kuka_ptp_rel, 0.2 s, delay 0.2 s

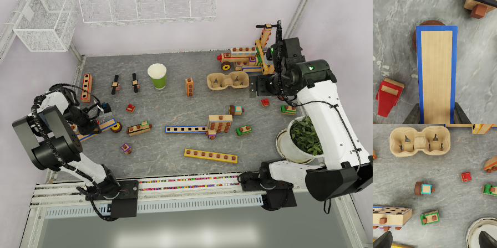R joints 9 67 79 -72 5 9, 265 -276 268, 50 0 -86, -1 -100 0, 92. L joints 26 92 58 -58 14 87, 253 381 69, 8 -22 -97, -88 -48 4, 31. Camera -163 7 844, 47 -1 -88, -6 -100 -2

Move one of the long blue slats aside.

L: PTP_REL {A1 2.54, A2 -1.13, A3 -2.45, A4 0.89, A5 0.01, A6 1.54}
L: GRIP(0.0)
